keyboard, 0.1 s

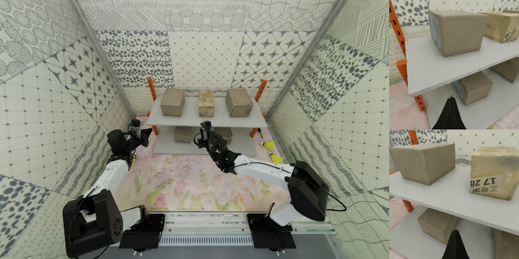R 36 534 427, -36 17 92, 93 0 36, 0. L -243 536 435, 48 19 86, 87 -3 -48, 0. Camera 783, 0 77 63, 100 0 0

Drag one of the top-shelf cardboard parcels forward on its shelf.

R> a14 r6 w6 q1 L> d1 r5 w7 e1
